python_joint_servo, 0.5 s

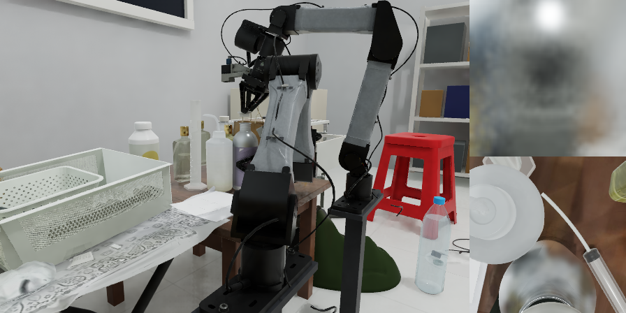R joints 14 78 82 -71 0 0, 292 -154 229, 39 10 -91, 25 -97 0, 37. L joints -73 133 62 63 -76 -7, 290 -153 78, 100 6 -4, 6 -100 -1, 74. Camera -215 582 263, 59 -79 -19, -80 -60 0
right.servo_j([0.248, 1.360, 1.438, -1.233, 0.003, 0.004])
right.gripper.move(0.037)
left.servo_j([-1.271, 2.329, 1.091, 1.098, -1.325, -0.128])
left.gripper.move(0.074)

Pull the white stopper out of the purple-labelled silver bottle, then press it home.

right.servo_j([0.212, 1.633, 1.809, -1.311, -0.013, -0.028])
right.gripper.move(0.035)
left.gripper.move(0.067)
